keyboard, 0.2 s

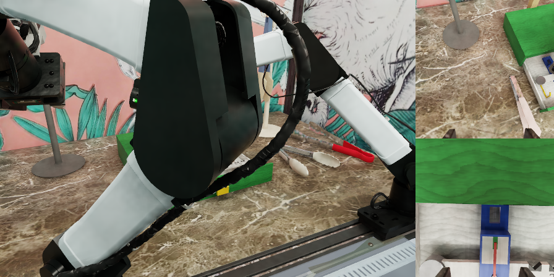R -92 345 671, -17 94 31, 90 2 44, 52. L -264 133 468, -16 64 75, 98 0 21, 54. Camera 410, 0 38 92, 100 0 0

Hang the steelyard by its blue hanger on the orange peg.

R> a1 r1 s1 L> x1
